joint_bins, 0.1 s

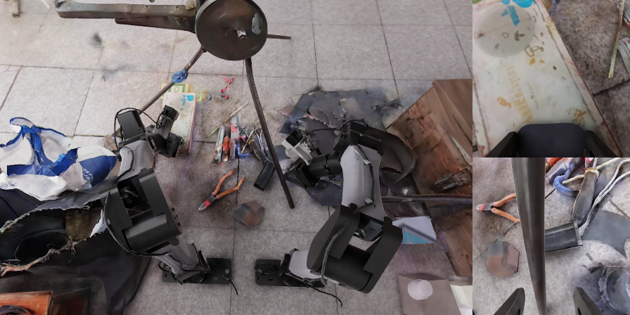R joints -21 92 67 -71 -36 -70, 275 -130 117, 13 59 -80, 75 -58 -31, 46. L joints 27 103 63 -21 30 43, 403 244 60, 59 -26 -76, -42 -91 -1, 63. Camera 19 24 823, 39 1 -92, 3 -100 0

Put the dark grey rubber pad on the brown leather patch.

131 127 123 135 127 132 127 128 128 128 128 128 128 142
